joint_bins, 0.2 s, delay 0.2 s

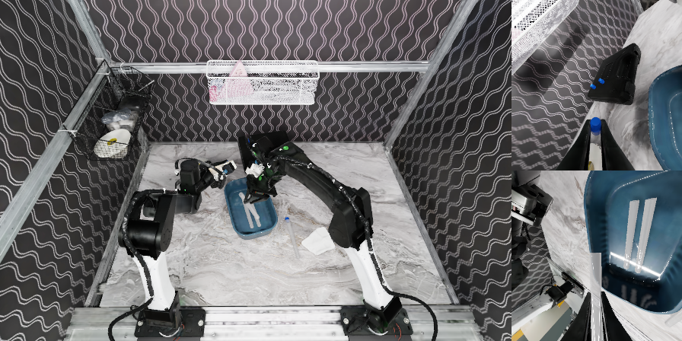R joints 38 133 130 -73 -32 30, 340 75 144, -18 55 -82, 15 -81 -57, 13. L joints -7 112 55 43 28 53, 507 166 140, 80 -57 -21, -52 -47 -71, 14. Camera -120 54 886, 62 0 -78, -1 -100 0

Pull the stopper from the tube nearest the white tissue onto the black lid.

133 135 140 124 156 126 0 124 143 157 109 128 107 29
